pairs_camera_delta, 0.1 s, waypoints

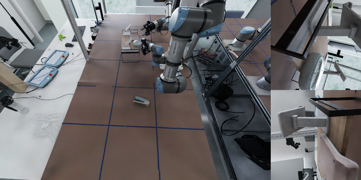R 81 -696 1453, -84 54 -8, 26 53 81, 71. L 68 -509 1314, -52 -49 70, -36 -62 -70, 76. Camera 1007, 0 -57 -83

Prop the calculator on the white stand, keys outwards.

R: position x=+1 y=+9 z=+8 rotation rx=-0.2 ry=-1.1 rz=-0.2 grip=+1 | L: position x=+2 y=+4 z=+6 rotation rx=+1.7 ry=-0.8 rz=-0.9 grip=-8
